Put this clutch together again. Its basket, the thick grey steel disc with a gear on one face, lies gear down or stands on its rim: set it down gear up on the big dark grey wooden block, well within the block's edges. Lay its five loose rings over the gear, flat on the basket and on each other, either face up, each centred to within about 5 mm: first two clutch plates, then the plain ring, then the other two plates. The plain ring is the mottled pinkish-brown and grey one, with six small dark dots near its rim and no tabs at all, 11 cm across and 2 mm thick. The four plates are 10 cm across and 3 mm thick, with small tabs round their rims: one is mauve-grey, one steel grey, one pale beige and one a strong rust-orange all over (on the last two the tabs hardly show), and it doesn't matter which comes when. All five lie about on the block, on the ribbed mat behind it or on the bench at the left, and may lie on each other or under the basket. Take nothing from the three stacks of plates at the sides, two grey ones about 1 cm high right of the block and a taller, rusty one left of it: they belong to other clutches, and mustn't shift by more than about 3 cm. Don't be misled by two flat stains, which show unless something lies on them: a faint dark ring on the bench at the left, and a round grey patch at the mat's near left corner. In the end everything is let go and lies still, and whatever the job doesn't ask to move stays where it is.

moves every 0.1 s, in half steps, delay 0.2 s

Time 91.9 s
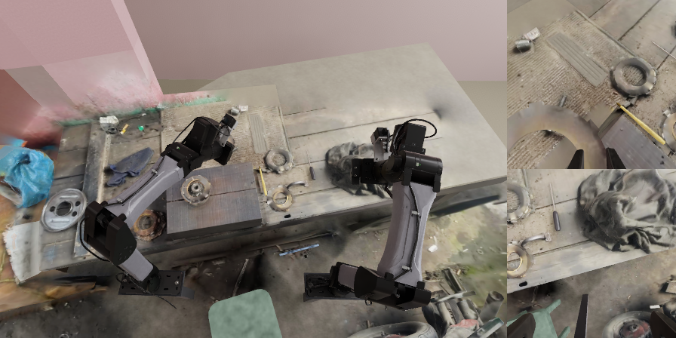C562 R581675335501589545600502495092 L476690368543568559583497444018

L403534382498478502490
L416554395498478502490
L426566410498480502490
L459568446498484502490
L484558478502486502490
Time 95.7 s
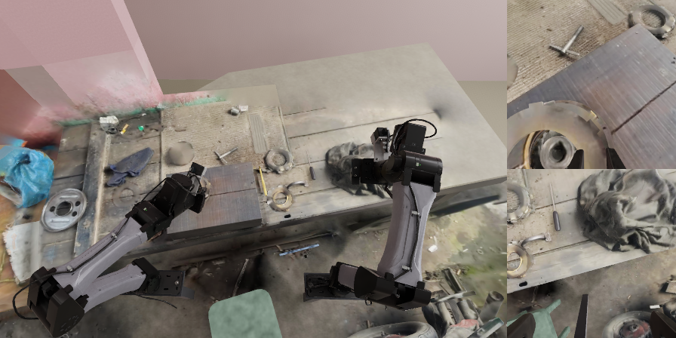C562 R581675335501589545600502495092 L456707340534568565590497457018

L511502509509502493490
L509498509509502493490
L507498507507502495490
L506498505
L504498502502502498514
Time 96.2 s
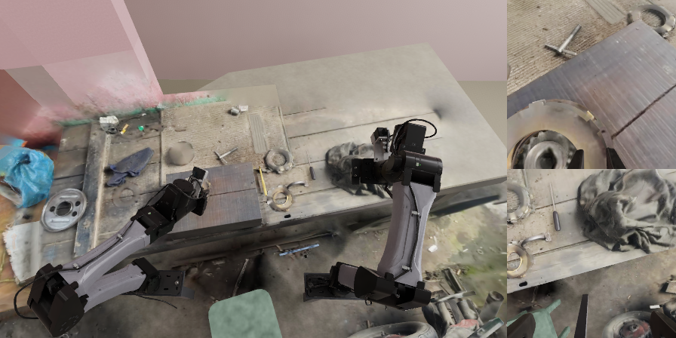C562 R581675335501589545600502495092 L457710341536565568590496456018

L502498500500502498507
L502500500500502500505
hold
hold
hold
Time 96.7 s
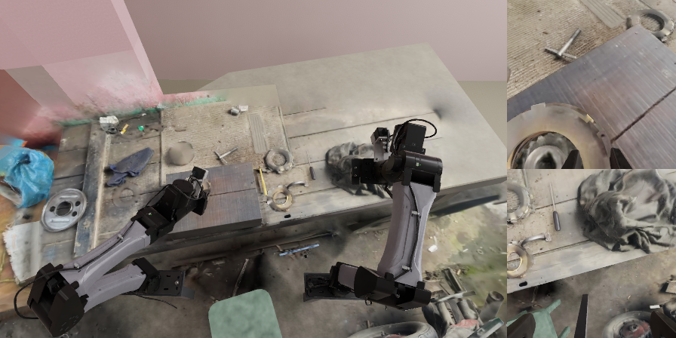C562 R581675335501589545600502495092 L457710341536564568590496456025

hold
L500472498
L500444498
L488402479500500500508
L476368457502500498508
L450376419500500500517
L428400393496500504513
L424446398489498507511
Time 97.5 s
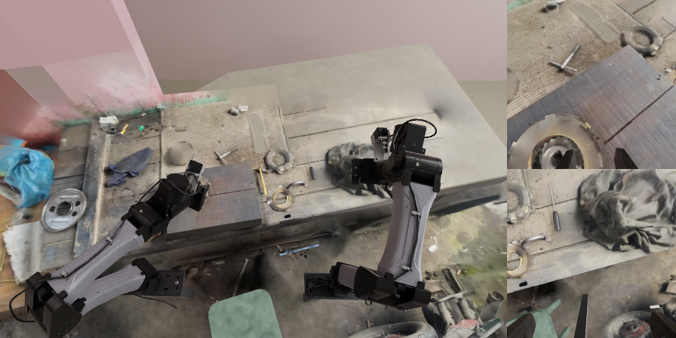C562 R581675335501589545600502495092 L457691338539559570589495455038

L430476415487496511505
L451500445487496511500
L469504465489496509500
L480502480493496505500
L485494487
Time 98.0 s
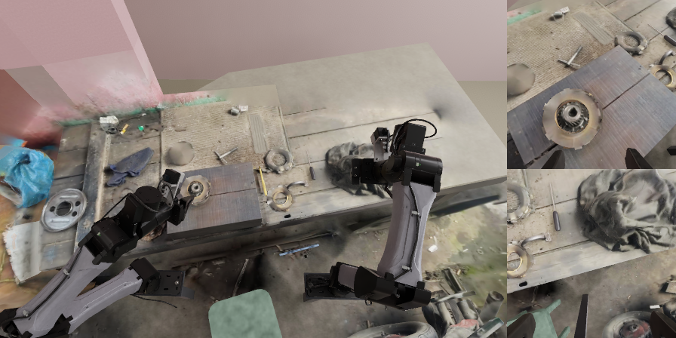C562 R581675335501589545600502495092 L448684325538561569589495455048

L487488491
L489488491
L489486491
L489486493
L489486493
L489486493
L489486493
L489486493
L491488493
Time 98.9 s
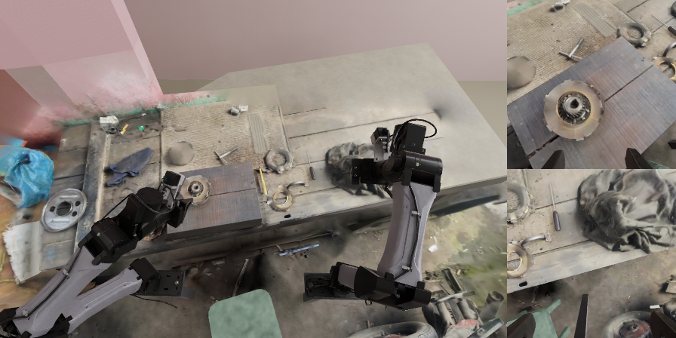C562 R581675335501589545600502495092 L447685324537563568589496455048

L492492495
L494498497
L496498498
L496496500
L498496500
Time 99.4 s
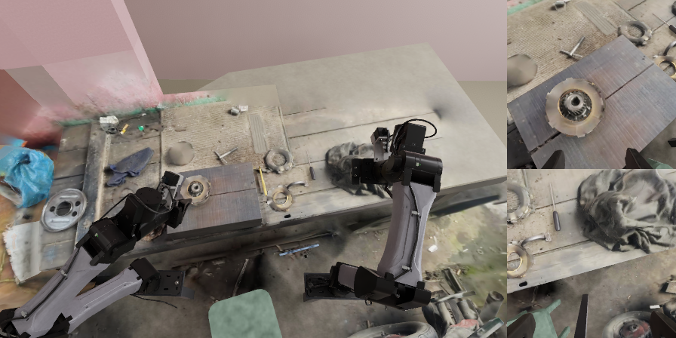C562 R581675335501589545600502495092 L446684323537564568589496455048

L498496500
L498496500
L498496500
L498496500
L498496500
L498496500
L498496500
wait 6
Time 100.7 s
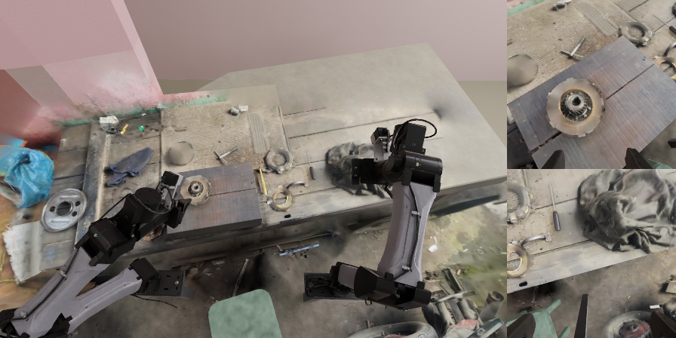C562 R581675335501589545600502495092 L446684323537563568590496456048

hold
hold
hold
hold
hold
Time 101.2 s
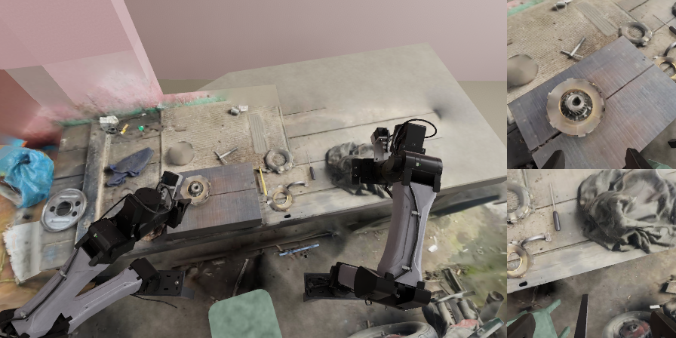C562 R581675335501589545600502495092 L446683323537563568590496456048

hold
hold
hold
hold
hold
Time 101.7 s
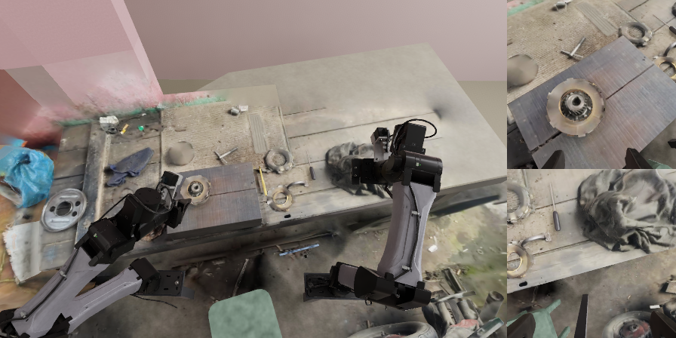C562 R581675335501589545600502495092 L446683323537563568590496456048

done
